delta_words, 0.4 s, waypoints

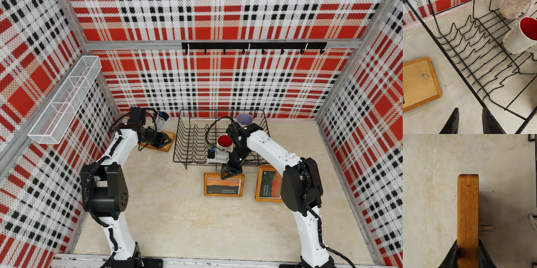R 73 775 420, -47 84 -27, 4 33 94, 21. L -170 722 574, 52 74 42, 76 -17 -63, 29. Camera 887, -2 77 64, 100 2 0

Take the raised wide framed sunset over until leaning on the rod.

R right 1 down 3 near 6 tipnear 2 ccw 1 close 21 L left 34 down 29 away 52 tipaway 6 ccw 3 tipleft 6 open 1
